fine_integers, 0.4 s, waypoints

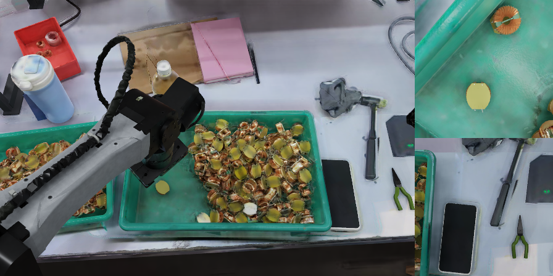R 274 -345 311, 46 2 -89, 0 -100 -2, 93. L 299 122 126, 17 12 -98, 65 -76 2, 58. Camera 24 35 753, 47 -3 -88, -6 -100 0
27384,-34508,31105,-30356,18,-7373,9320,29899,12206,12623,-28764,-10690,-3146,5822

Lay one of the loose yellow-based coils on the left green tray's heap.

27384,-34507,31105,-30356,18,-7373,9320,29480,11983,10181,-28415,-10961,-2927,5778
